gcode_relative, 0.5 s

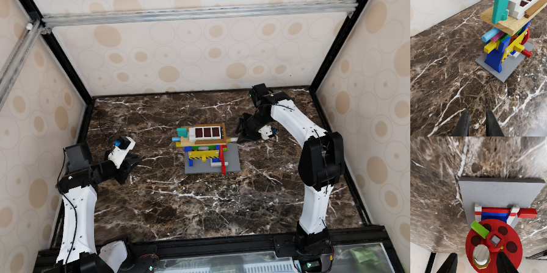R 395 -125 122, 4 46 -89, -100 3 -4, 39. L 278 253 201, 57 -63 -53, -74 -67 0, 19. Camera -113 46 927, 54 -4 -84, -7 -100 0

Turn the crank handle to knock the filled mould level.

T1 G91 G1 X-0.7 Y-9.3 Z16.6 A0.0 B0.0 C0.0 S40.3
T2 G91 G1 X0.0 Y0.0 Z0.0 A0.0 B0.0 C0.0 S18.9
